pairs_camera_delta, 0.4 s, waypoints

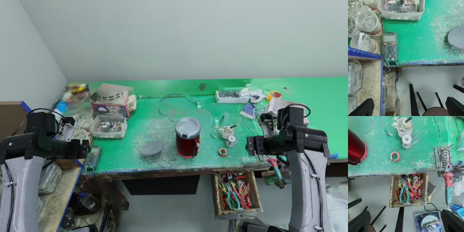R 335 122 644, 2 26 96, 100 0 -2, 92. L -381 134 646, -1 24 97, 100 -3 2, 92. Camera 872, -2 -68 -74

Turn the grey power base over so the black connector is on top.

L: position x=+24 y=+9 z=+23 rotation rx=+6.0 ry=+3.1 rz=+9.7 grip=-20
